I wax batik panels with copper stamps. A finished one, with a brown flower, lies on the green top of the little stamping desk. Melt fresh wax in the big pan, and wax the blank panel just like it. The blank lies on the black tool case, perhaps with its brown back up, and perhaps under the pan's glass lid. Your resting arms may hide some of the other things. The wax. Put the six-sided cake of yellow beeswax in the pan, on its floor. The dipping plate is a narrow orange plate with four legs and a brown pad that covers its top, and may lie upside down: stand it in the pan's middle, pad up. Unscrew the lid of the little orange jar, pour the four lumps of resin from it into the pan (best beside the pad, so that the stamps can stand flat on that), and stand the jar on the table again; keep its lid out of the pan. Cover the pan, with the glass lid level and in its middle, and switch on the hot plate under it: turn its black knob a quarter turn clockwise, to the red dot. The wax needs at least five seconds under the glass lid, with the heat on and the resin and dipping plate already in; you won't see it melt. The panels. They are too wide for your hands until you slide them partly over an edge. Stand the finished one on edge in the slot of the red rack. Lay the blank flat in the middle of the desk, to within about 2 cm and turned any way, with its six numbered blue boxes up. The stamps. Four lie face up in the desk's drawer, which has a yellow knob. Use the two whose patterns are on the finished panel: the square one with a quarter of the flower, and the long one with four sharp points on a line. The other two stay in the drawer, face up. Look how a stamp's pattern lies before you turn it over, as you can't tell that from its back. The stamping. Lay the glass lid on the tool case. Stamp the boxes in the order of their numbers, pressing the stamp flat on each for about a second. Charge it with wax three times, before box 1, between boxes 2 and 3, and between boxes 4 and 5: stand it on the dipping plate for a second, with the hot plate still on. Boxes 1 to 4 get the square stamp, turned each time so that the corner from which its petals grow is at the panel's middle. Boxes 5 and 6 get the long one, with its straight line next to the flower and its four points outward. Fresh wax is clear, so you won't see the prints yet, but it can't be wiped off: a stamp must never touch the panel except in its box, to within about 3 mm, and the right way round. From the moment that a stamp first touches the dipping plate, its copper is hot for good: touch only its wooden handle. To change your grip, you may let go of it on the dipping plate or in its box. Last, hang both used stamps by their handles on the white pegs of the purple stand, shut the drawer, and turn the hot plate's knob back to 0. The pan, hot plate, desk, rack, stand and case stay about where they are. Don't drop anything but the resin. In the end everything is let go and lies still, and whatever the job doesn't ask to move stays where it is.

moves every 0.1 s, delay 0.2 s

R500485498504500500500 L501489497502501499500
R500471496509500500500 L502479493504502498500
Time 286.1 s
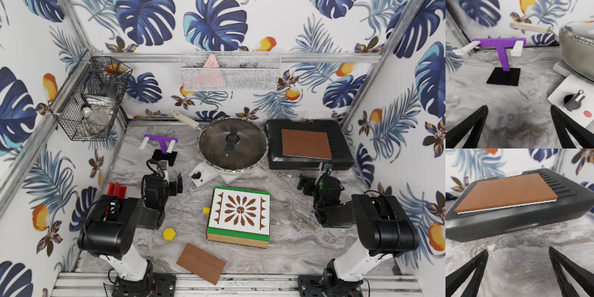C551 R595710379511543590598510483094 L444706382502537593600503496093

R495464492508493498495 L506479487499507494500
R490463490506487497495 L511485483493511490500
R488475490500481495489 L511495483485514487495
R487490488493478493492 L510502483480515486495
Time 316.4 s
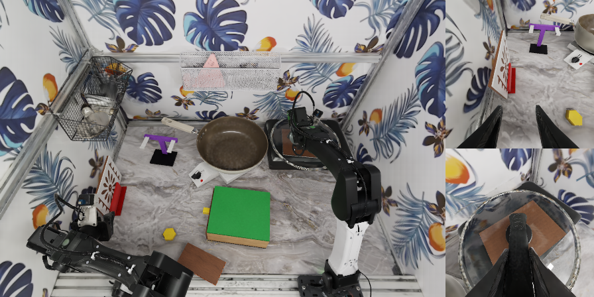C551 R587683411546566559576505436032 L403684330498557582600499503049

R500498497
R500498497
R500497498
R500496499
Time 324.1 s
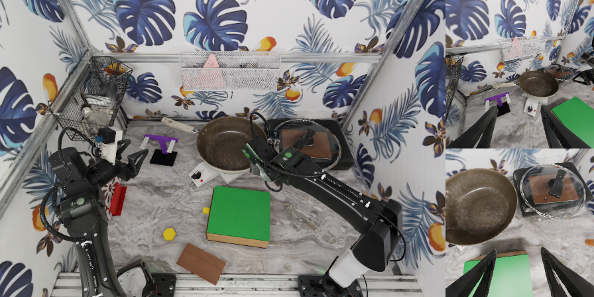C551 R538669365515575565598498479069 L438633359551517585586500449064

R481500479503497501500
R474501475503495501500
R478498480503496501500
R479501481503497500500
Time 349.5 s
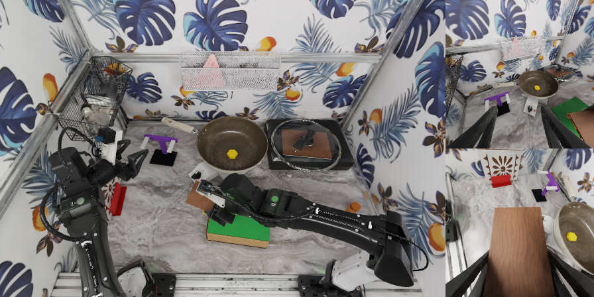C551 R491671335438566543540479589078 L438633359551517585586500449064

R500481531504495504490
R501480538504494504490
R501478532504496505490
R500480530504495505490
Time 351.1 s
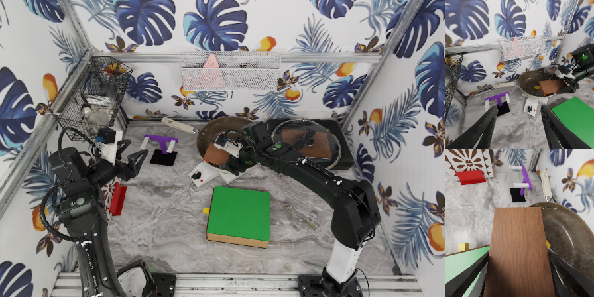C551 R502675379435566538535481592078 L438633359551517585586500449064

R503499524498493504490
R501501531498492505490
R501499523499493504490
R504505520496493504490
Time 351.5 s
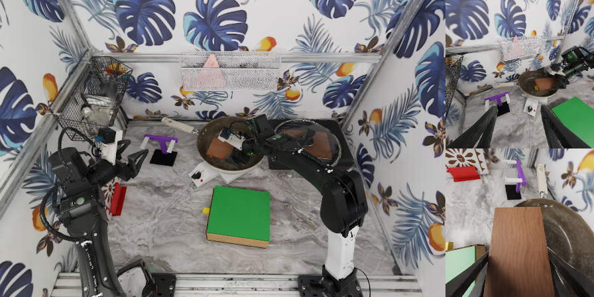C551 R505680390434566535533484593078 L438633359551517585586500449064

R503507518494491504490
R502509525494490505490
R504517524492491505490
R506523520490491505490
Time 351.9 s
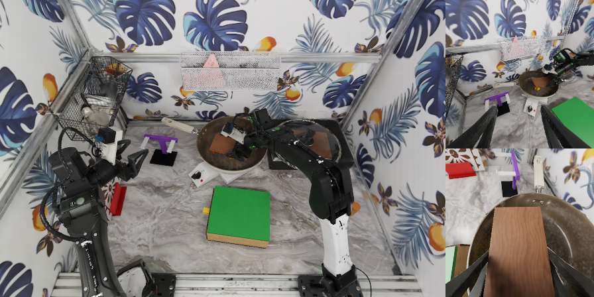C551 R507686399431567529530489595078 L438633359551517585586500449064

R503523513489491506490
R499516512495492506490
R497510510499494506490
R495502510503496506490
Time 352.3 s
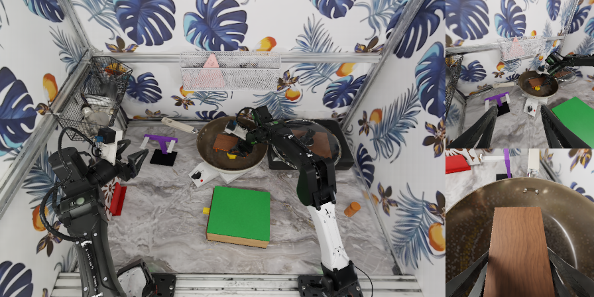C551 R510697410429567520526498597078 L438633359551517585586500449064

R494496512505497507490
R494492513507497507490
R495492509505497506490
R497492505503497505490
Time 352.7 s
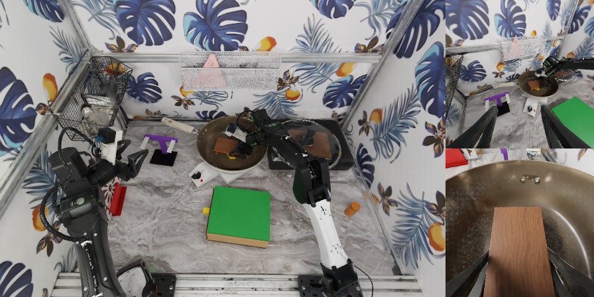C551 R510703412428567518524500597078 L438633359551517585586500449064

R497492501501498504490
R497493499501498504490
R497494498500498504490
R498497496499498503490
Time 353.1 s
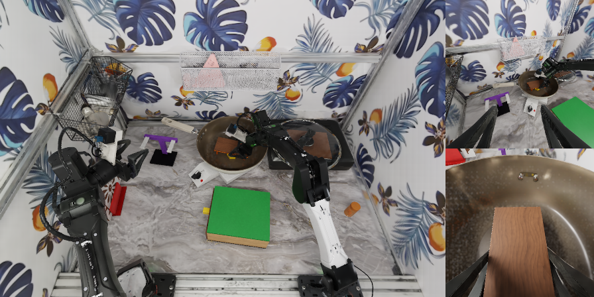C551 R510705413428566519524499597078 L438633359551517585586500449064

R498495496499498503490
R498493497499498504490
R498492498500498504490
R497491498500498504490
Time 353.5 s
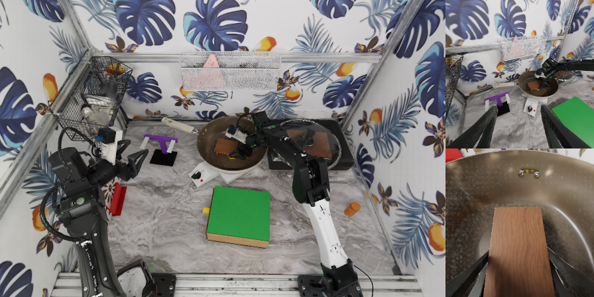C551 R510707413428567518524499597078 L438633359551517585586500449064

R497491498500498504490
R497490498500498504490
R498491499500498503490
R499492499
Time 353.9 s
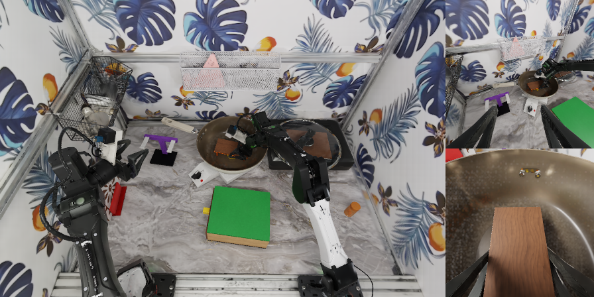C551 R510707413427566518524500597078 L438633359551517585586500449064

R499493500
R499494501
R499494501
R500496501
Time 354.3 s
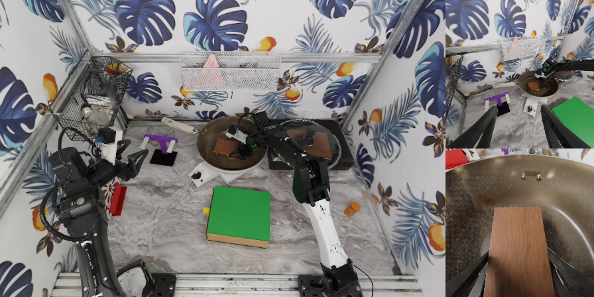C551 R510706412426565516523501597078 L438633359551517585586500449064

hold
R501502499
R501502499
hold
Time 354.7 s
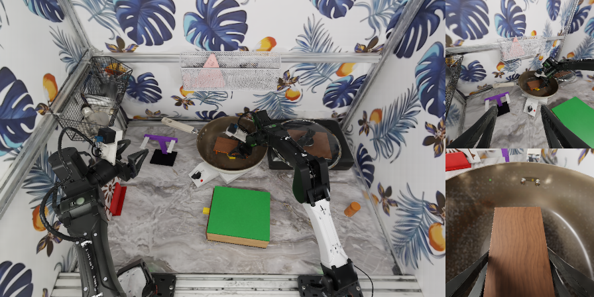C551 R509704413425564517522500598078 L438633359551517585586500449064

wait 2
R500502502502500500490
R499504504503500500490
R499507505503500500490
R500511505503501500490
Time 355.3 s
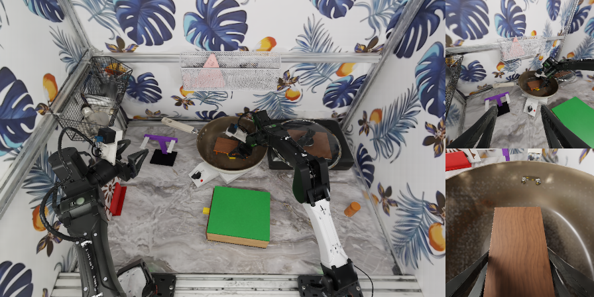C551 R509704412425564517522500598078 L438633359551517585586500449064

R501514502
R502517499499501499490
R501510500500501499509
R501502503
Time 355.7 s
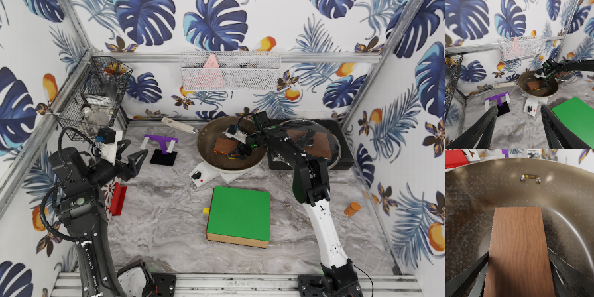C551 R509707413425564517522499598078 L438633359551517585586500449064

R501502503
R501502502
R501502502
R500503503
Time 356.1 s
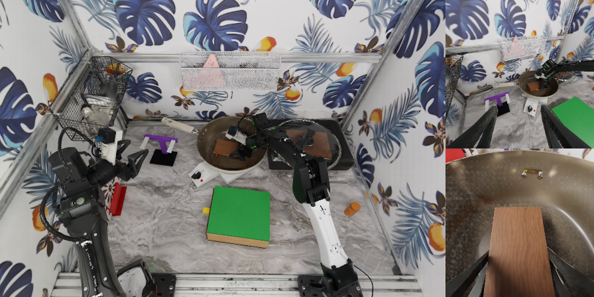C551 R509708412425564517522500598078 L438633359551517585586500449064

R499504503
R499504502
R499506501
R500506501
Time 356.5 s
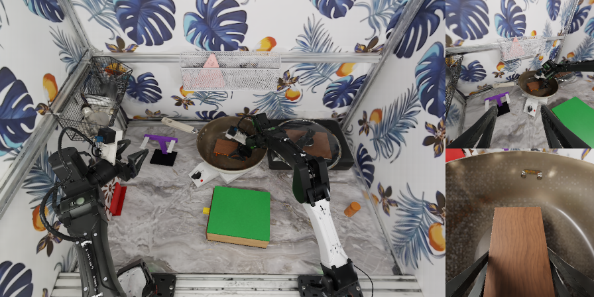C551 R509708413425564517522499598078 L438633359551517585586500449064

R500506500
R500505500499501499515
R500505500499501499515
R500506499499501499510
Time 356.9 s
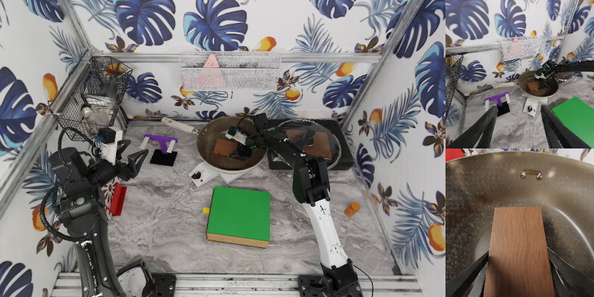C551 R509708413425563518522498598081 L438633359551517585586500449064

R500506499
R501506498
R501505498
R501497499500501499500
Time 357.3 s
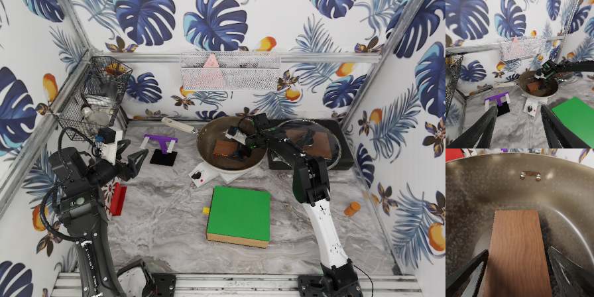C551 R509708414425563519522497598093 L438633359551517585586500449064

R501487499501501500500
R504472500502504500500
R506457500502507501500
R512445496499514500500
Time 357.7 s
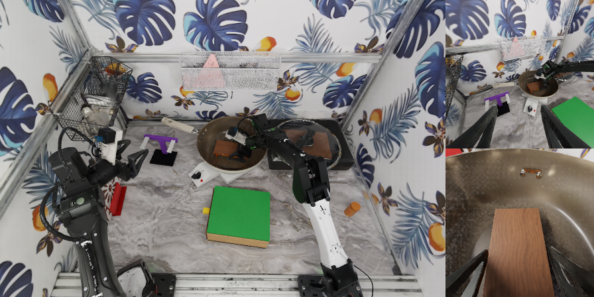C551 R509709413425564518522498597093 L438633359551517585586500449064

R517436494497519500500
R525439487494523499500
R532447483491524499500
R536461480489524498495
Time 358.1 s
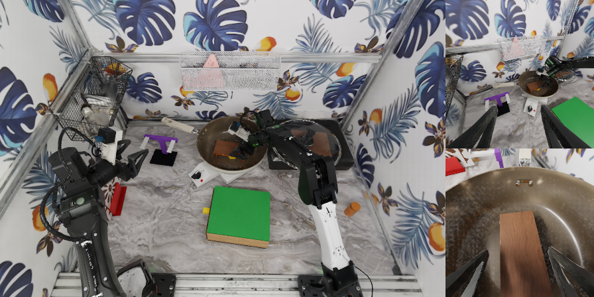C551 R513698411428565525534501594093 L438633359551517585586500449064

R540469481489523498495
R536477485490520498500
R537480483491518498500
R537480480491518498500
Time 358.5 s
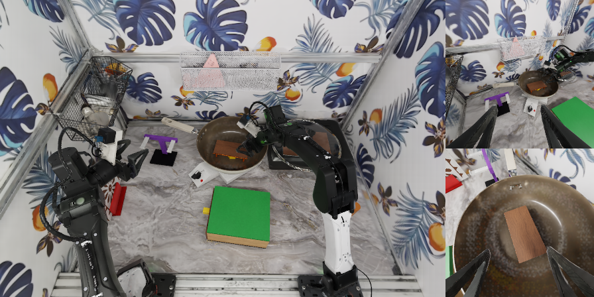C551 R522687404436569533553509584088 L438633359551517585586500449064

R537481478491517498500
R539479478492517498500
R541480477492516497500
R542484475491516497500
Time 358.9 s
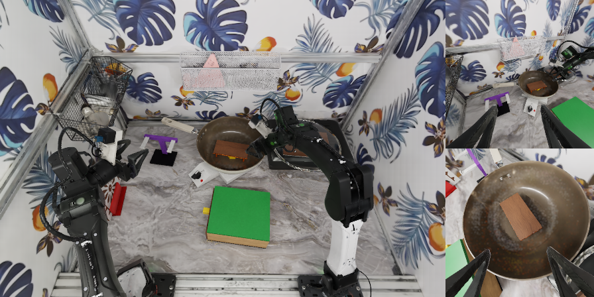C551 R532683398443574536566516573088 L438633359551517585586500449064

R543486474491516497494
R543488473491516497494
R543489472491516497500
R530490479493512498500
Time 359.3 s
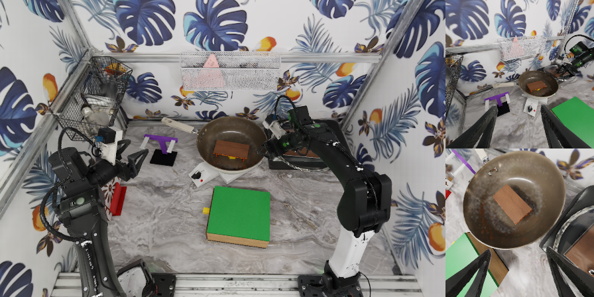C551 R544679392450578538577520560084 L438633359551517585586500449064

R531491479493511498500
R533493477493512497500
R541494472491514497500
R532493477494511497500
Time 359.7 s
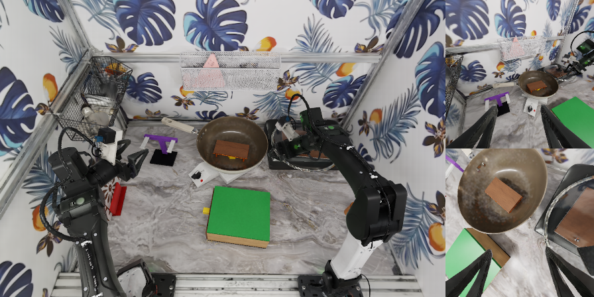C551 R554678386456581538584523549083 L438633359551517585586500449064

R532492477494511497500
R533495475493512497500
R540496472491514497500
R532495477493511497500
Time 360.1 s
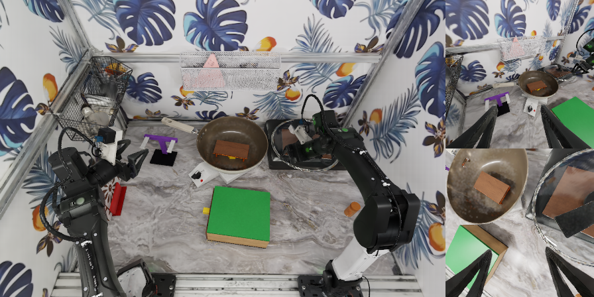C551 R564677380462585537590524537083 L438633359551517585586500449064

R531495477493510497495
R533498474492511497495
R539499470491513497500
R531498476493511497500
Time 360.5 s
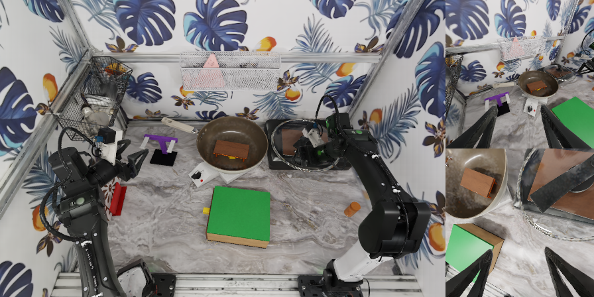C551 R574676375468588535594525524080 L438633359551517585586500449064

R529497476493510497500
R531499474492511497500
R536500471491513497500
R542501469490515496500
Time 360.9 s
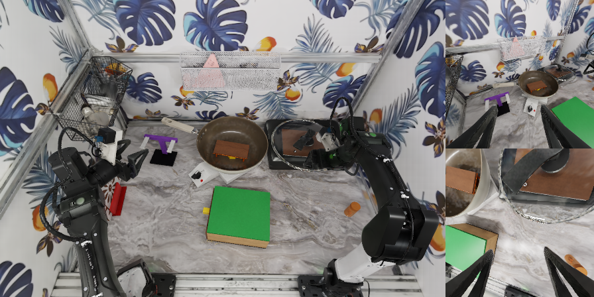C551 R584677369473591533596524511079 L438633359551517585586500449064

R540502469490515496500
R537503470490514496500
R537505470489515496495
R537505470489516496495
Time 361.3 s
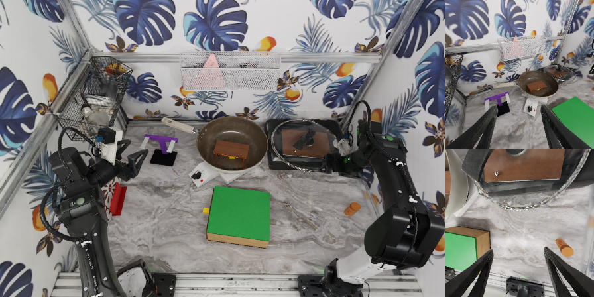C551 R597678363480594529597522493079 L438633359551517585586500449064

R533505472490515496500
R533507472489517496500
R534510472488518496500
R528508476489515497500
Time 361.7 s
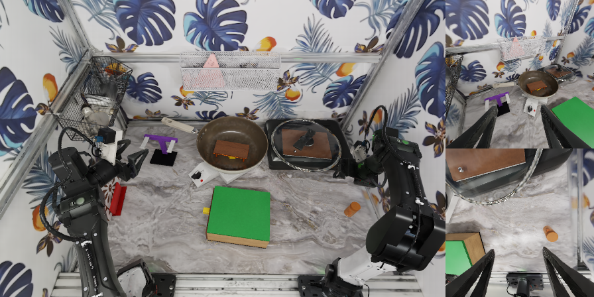C551 R609680356488596524595518475074 L438633359551517585586500449064

R529513477488517497500
R530518478486519497500
R530523479484523496500
R528526480484525495500
